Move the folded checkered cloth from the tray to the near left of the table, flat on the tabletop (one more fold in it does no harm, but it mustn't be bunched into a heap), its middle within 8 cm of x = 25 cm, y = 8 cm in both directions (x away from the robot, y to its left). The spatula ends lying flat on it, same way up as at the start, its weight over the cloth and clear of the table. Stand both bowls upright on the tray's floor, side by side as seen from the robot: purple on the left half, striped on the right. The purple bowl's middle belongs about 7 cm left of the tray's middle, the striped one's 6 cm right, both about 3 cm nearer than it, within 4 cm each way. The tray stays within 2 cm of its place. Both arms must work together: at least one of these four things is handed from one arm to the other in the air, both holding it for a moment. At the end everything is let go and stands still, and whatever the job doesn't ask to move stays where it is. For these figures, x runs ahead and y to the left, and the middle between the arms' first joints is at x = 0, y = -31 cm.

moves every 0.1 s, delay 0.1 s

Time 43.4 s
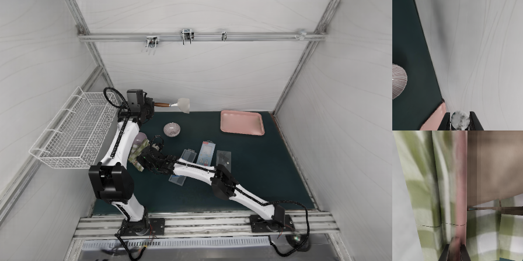C550 R423692358422547540542588478009 L443640409505553585514416552018

R497489500501500503500 L490552475462511516490
R497489500501500503500 L489551473462511516490
R497489500501500503500 L488546472464510515490
R498489501501500503500 L487541472466509515490
R498489501501500503500 L488532481473506512490
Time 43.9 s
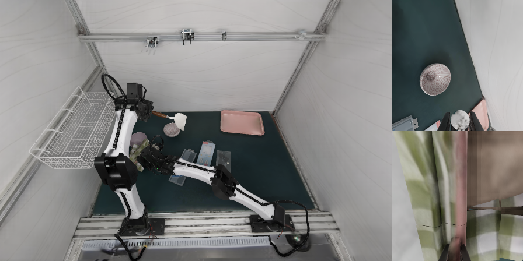C550 R423692358422547540542588478009 L440650404503579561534442574018

R498489501501500503500 L490525488480504510490
R497490500501500503500 L492521490485503506490
R497489500501500503500 L494519491488501504490
R498490500501500503500 L495517491490501503490
R498490501501500503500 L495516493492500503490
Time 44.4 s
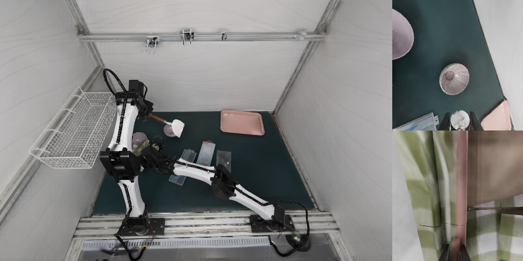C550 R423691358421547540542588478009 L439653402500585552540452578018

R498491500 L495516495492500502490
R498492500 L495515495493500502490
R498492501 L496515495493500502490
R498492500 L496515496493499502490
R498492500 L496515496493499502490
R498492500 L496515496493499502490
R498492501 L496515496493499502490
R498492500 L496515496493500501490
R498492500 L497513496493500501490
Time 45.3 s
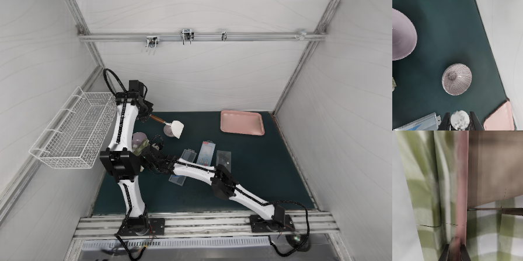C550 R423691358421547540542588478009 L438654402499586551541454579018

R498492501 L497511497494500501490
R498492500 L497510497495500501490
R498492500 L497509497495500501490
R498492500 L498509497496500501490
R498492500 L498509497496500501490
R498492501 L497509497496500501490
R498492501 L498509497496500501490
R498492500 L497509497496500501490
R498492500 L498509497496500501490
R498492500 L498509497496500501490
R499493500 L497509497496500501490
R500488499501500505500 L497509497496500501490
R502484497500500508500 L498509497496500501490
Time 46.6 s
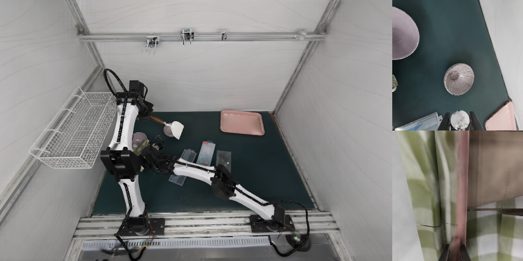C550 R422691358421546540541589479009 L438654402499587549541455580018

R505478495500501511500 L497509497496500501490
R506459494500501515500 L498509497496500501490
R504445494501501519500 L498509497496500501490
R503436493502500521500 L498510497496500501490
R504437492502500522500 L497509497496500501490
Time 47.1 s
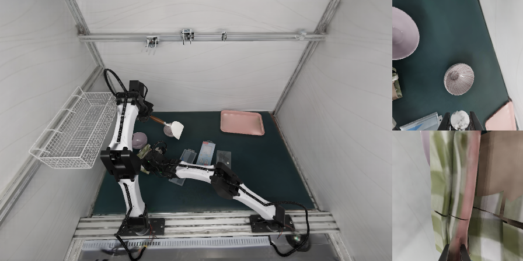C550 R426695356419543541536590476009 L438654402499587549541455580018

R505443491501499521500 L498509497496500501490
R506449491501499520500 L498509497496500501490
R506453491501498519500 L498509497496500501490
R506455491501498517500 L497509497496500501490
R503455493502498515500 L497509497496500501490
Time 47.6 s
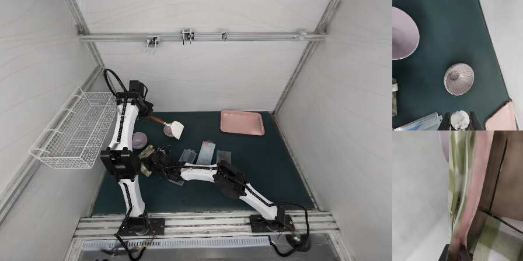C550 R430691354414532540523594475009 L438654402499587549541455580018

R503455494502499514500 L498509497496500501490
R505456493502499514500 L498509497496500501490
R508459492501498514500 L498509497496500501490
R506460493501498512500 L498509497496500501490
R503461494502498511500 L498509497496500501490
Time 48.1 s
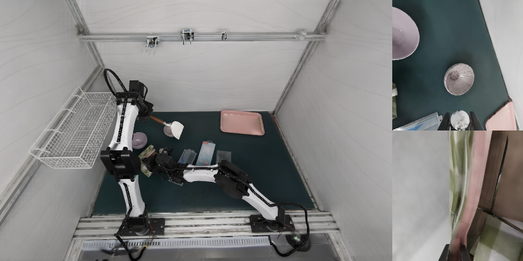C550 R432688353412525541516595474009 L438654402499587549541455579018

R501461496502498509500 L498509497496500501490
R501464496502499508500 L498509498496500501490
R502465496501499507500 L498508498496500500490
R502466496501499507500 L499506499
R502466496501499507500 L499502500
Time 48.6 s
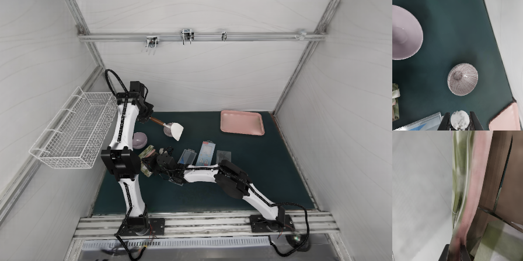C550 R431687353412523540514596475009 L437657401499589546541459581018

R502466496501499507500 L500498500
R502467496501499506500 L500497501
R502467496501498506500 L500497501
R502467496502498506500 L500497501
R502467496502499506500 L500497501
R502467496502499506500 L500496501
R502467496502499506500 L500496501
R502467496502499506500 L500496501
R502467496502499506500 L500496501
R500500500500500500500 L500496502
L500497501
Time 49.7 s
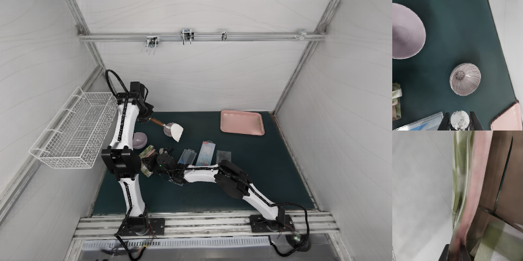C550 R431687353411523540513596475009 L437657401499589545541459582018

L500498501
L500498501
L500498501
R498503496500500497500 L500498501
R495507492500500495500 L500498501
R492511488500500492500 L500498501
R490515484501499490500 L500498501
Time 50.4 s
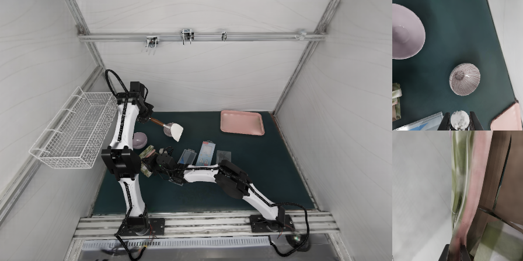C550 R431688352412525541515595474009 L437657401498589545541459581018

R490519482501499488500
R491522482500499487500
R492523484500500486500
R493524486500500486500
R495526486499500486500
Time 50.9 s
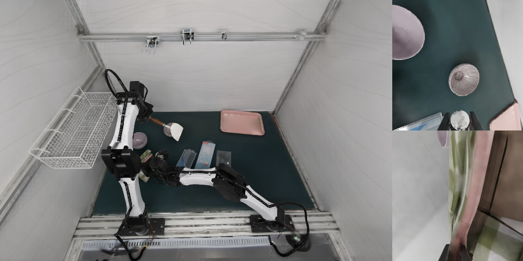C550 R426693346415536539527593475009 L437657401498589546541459581018

R496527486499500486500
R497529486499501485500
R497528487498501486500
R500523490499501488500
R501523490499500489500
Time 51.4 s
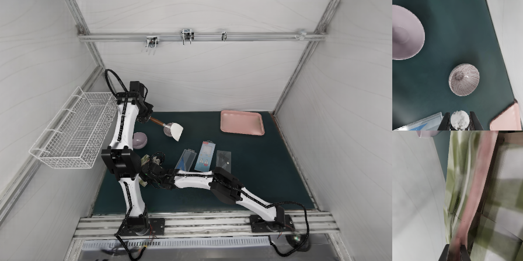C550 R424700342420546538539588473009 L437657401498589546541459581018

R502521491499500490500
R500520491499500490500
R500519490499500491500
R501518490499500491500
R502519490498500491500
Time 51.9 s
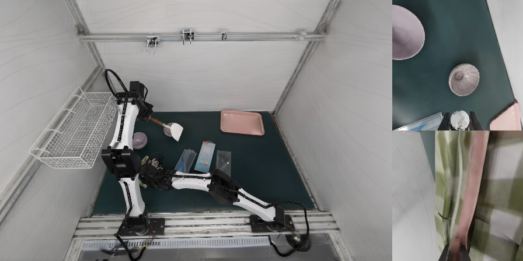C550 R423704341424552538544585472009 L437657401498589546541459581018

R501520490498500491500
R501521489498500491500
R502519490498500493500
R503517490498500494500
R504514492499500495500
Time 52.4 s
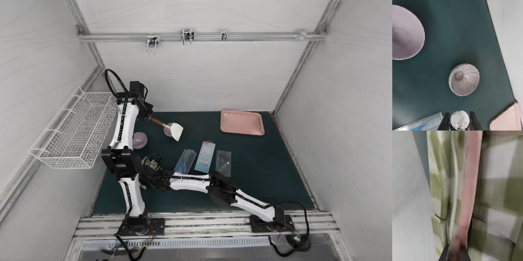C550 R422706340426556538548583472009 L437657401498589546541459581018

R503513493499500495500
R503513493499500496500
R503512493499500496500
R503512493499500496500
R503512493499500496500
R503512493499500496500
R503512493499500496500
R503512493499500496500
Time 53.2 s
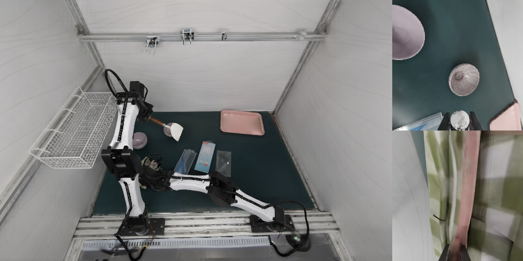C550 R423706340427556538549583472009 L437657401498589546541459581018

R502512494499500496500
R502510495499500497500
R501508497
R501504500
R501502501
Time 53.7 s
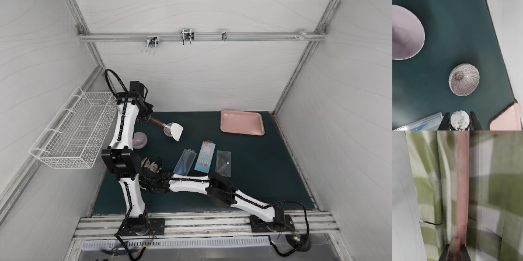C550 R423709338428559538551581472009 L437657401498589546541459581018

R500502501
hold
hold
hold
R499498501
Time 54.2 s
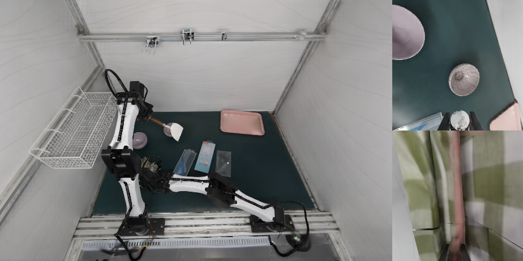C550 R424710338429560538552580472009 L437657401498589546541459581018

R499497501
R499497501
R499497501
R499497501500500501527 L510501502501497497490
R499497501500500501527 L520502504502495494490
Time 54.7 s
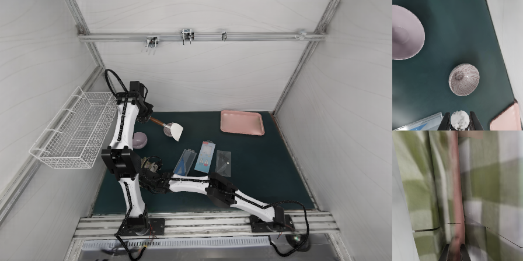C550 R424710338429560538552580471018 L437657401498589546541459581018

R499497501500500501517 L540505506503493489490
L556509508503492485490
L571512507503491482490
L577509508504490481490
L577510508504490481490
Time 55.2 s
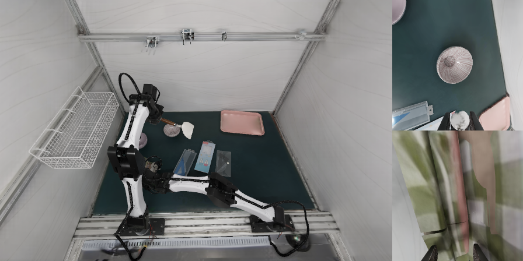C550 R423710338429559538552581471035 L457663403508589546530454584018

L577510508505490481490
L575517509504490481490
L574522509503490482490
L574525509502491483490
L574531510501492485490
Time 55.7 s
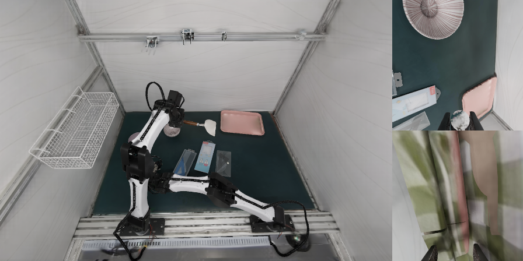C550 R423710338429559538552581471035 L488669405521584550515447583018

L567533507500493487490
L543523506500494491490
L520511505501494494490
L505501505502495496490
L498499505502495497490
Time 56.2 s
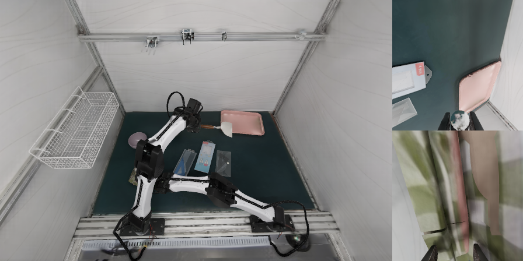C550 R423710338429559538552581471035 L506678406528582549509447584018

L497501503501496498490
L497501502500497499490
L498500502501497499490
L498500501501497499490
L498500501501497499490
L498500501
L498500501
L498500501
L498500501
L498500501
L498500501
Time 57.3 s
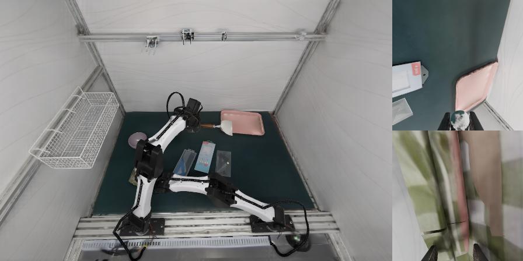C550 R423710338429559538552581471035 L506678407529582550507446584018

L498500501
L498498501
L499496501
L499495500
L499495500
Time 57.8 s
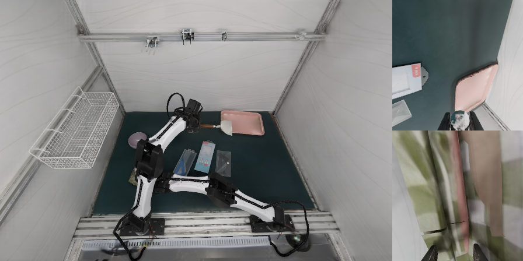C550 R423710338429559538552581471035 L506679407528582550505446584018

L499495500
L499495500
L499495499
L502491494
L504488488501499499490
L508487478501500498490
L510483471
R502478497504499511500 L514480471502502497490
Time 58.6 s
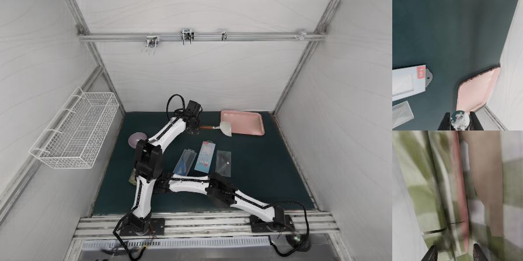C550 R423710338429559538552581471035 L505681403526583549504448586018

R504457495509498521500 L514479475503502497490
R519449490511497524500 L509483486502501498490
R526443486512497526500 L503488493
R538443489512498524500 L501491496
R546444493511499522500 L501491497
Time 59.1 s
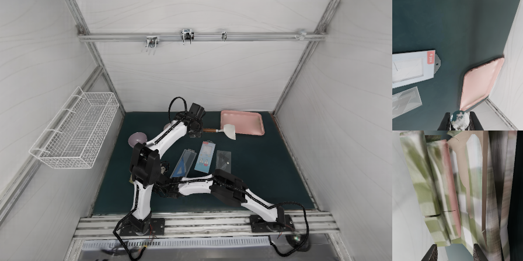C550 R434707335421547540541588477035 L509677397529582549504447585018

R558448500509501518500 L501491497
R567451508508502516500 L501491497
R574456515507505513500 L501491497
R578461522507508512500 L501491497
R578465526506512509500 L501491497
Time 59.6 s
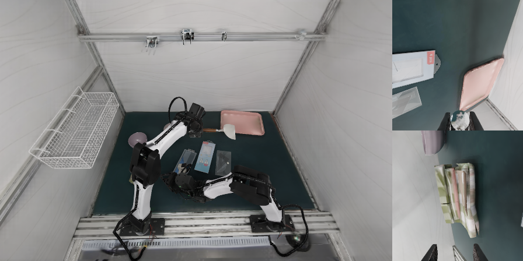C550 R465698336418535546529594481035 L509677397529582549504447585018

R578468528506516507500 L501491497
R577468535505521505500 L502491497
R579470540505526503500 L502493499
R578471546505531502500 L501495500
R579475548504534502500 L501498501
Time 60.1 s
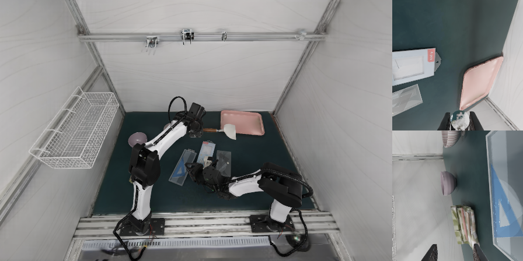C550 R496687350431528567519596480035 L509676396529582550505447585018

R576477552505539502500 L500498501
R575477555505543501500 L501498501
R564475555506543502500 L501498502
R554468554508542504500 L500498502
R536469545508532505500 L501498501
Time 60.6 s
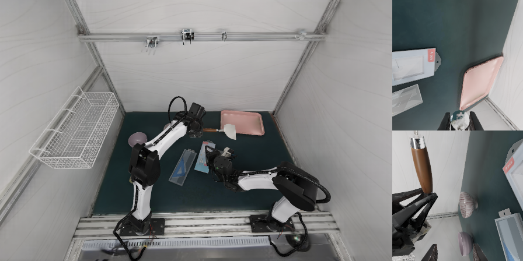C550 R519676373471518594505598483035 L509676396529582550505447585018

R524482534505523503500 L501498502
R516495518501514501500 L501498502
R510498509500508500500 L501498501
R507500503500505500500 L501498502
R505502502499503499500 L501498502
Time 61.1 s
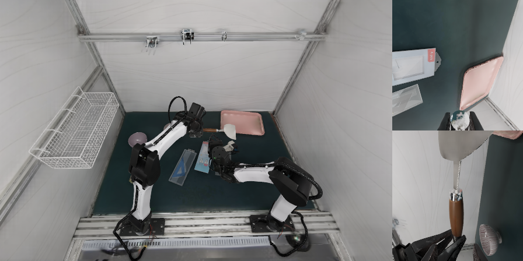C550 R524671381487513598499599487035 L509676396529582550505447585018

R504502502499503499500 L501498501
R504502502 L501498502
R503502502 L501498502
R503502502 L501498502
R503502502 L501498502
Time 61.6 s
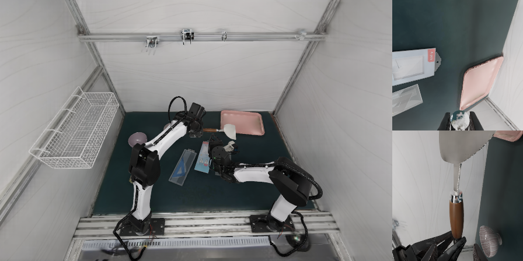C550 R524671381488513598499599487035 L509676396529582550505447585018

R503502502 L501498502
R503502502 L501498501
R503502502
R503502502
R502503501
R501502501
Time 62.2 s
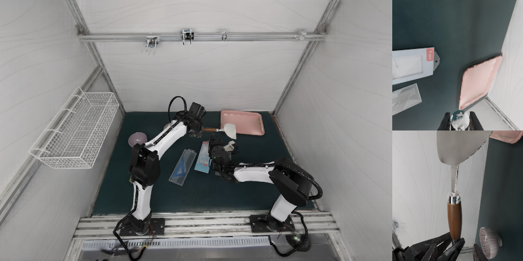C550 R525671381490514599499599486035 L509675396529582550504447584018

hold
hold
hold
R499501507
R498501514
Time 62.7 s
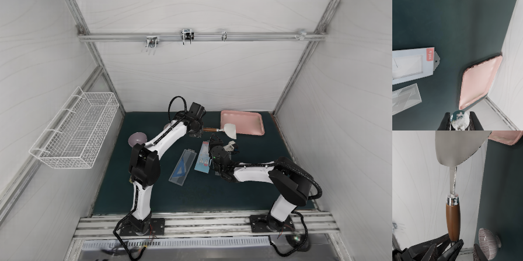C550 R525671382490514599499599486035 L509675396529582550504447584018

R497501522
R494501524
R493501517500497500500
R492502514500496499500
R492502512500496499500
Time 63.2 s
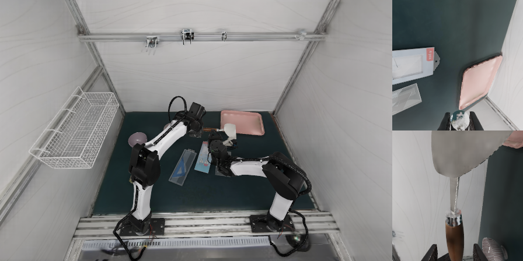C550 R525672390493514599498599486035 L509675396529582550504447584018

R493501513500496499500
R493500511500497499500
R494500509500497498500
R493501508500497498500
R494502508500497498500
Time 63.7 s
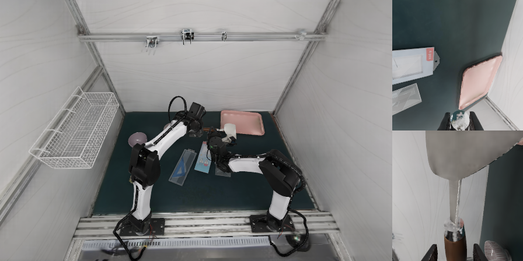C550 R524672395492513599497599486035 L509675396529582550504447584018

R495503509500497498500
R495502507500497498500
R495501504500497498500
R495500501500497498500
R495500500500497498500
